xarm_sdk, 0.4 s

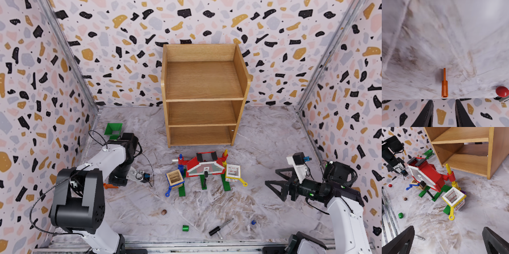R 220 -244 187, 55 73 -40, 65 -68 -34, 86. L 272 348 67, 0 39 -92, -100 1 0, 26. Camera -127 69 883, 64 -3 -77, -2 -100 2
right.set_servo_cartesian([220.4, -243.6, 187.2, -139.5, -58.2, 7.8])
right.set_gripper_position(809)
left.set_servo_cartesian([272.2, 347.7, 66.5, 180.0, 23.1, -90.6])
left.set_gripper_position(245)

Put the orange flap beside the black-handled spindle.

right.set_servo_cartesian([220.5, -243.6, 187.3, -139.6, -58.2, 7.8])
right.set_gripper_position(813)
left.set_servo_cartesian([279.3, 359.5, 37.9, 181.8, 23.0, -91.7])
left.set_gripper_position(233)
